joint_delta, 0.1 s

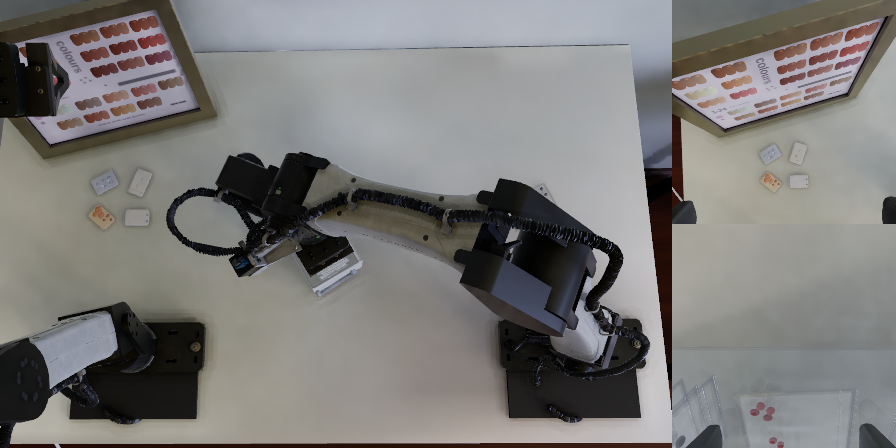R joints 67 121 90 -59 0 -54, 156 52 29, 0 0 -100, 86 50 0, 69. L joints 12 78 97 -84 7 12, 278 350 296, 44 -3 -90, -3 -100 1, 93. Camera 2 0 851, 20 2 -98, -1 -100 -3

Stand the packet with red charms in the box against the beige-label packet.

R503493485521516502501 L500500500500500500501
